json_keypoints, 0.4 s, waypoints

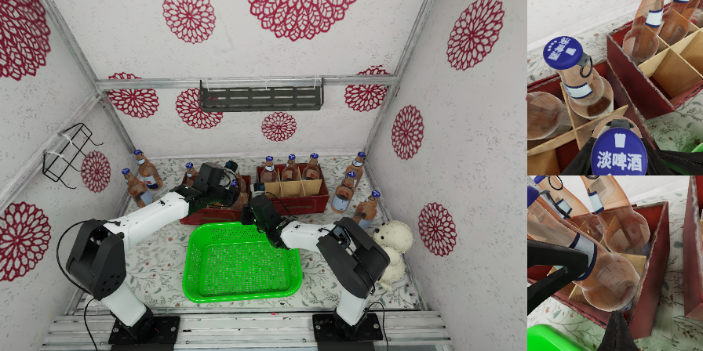R 368 10 135, 72 52 -46, 32 -84 -45, 0. L 408 50 182, 62 -39 -68, -52 -85 1, 39. Camera -128 -63 865, 67 0 -74, -1 -100 -1
{"right": {"points": [282.0, -52.4, 190.9, 365.0, 18.2, 139.8, 371.4, 1.5, 130.9]}, "left": {"points": [333.0, 96.4, 264.0, 392.4, 24.9, 182.6, 423.2, 75.4, 182.1]}}

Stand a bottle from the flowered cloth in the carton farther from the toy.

{"right": {"points": [280.8, -54.2, 182.6, 361.9, 14.6, 126.1, 368.0, -2.4, 117.6]}, "left": {"points": [327.6, 101.5, 244.1, 374.5, 22.9, 156.0, 418.5, 93.9, 155.7]}}
